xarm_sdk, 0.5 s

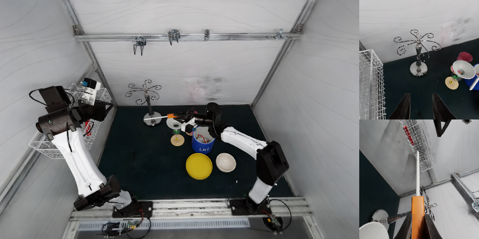R 355 75 328, 16 99 0, 36 -6 93, 18. L 318 364 454, 83 -32 -46, -35 -94 2, 29. Camera -131 64 888, 64 -1 -77, -2 -100 0
right.set_servo_cartesian([354.9, 75.1, 328.0, 89.7, -21.3, 170.9])
right.set_gripper_position(163)
left.set_servo_cartesian([318.0, 363.8, 454.0, 178.1, -62.5, -18.6])
left.set_gripper_position(270)

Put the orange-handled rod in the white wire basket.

right.set_gripper_position(0)
left.set_servo_cartesian([312.1, 281.9, 406.7, 223.1, -49.6, -93.7])
left.set_gripper_position(276)
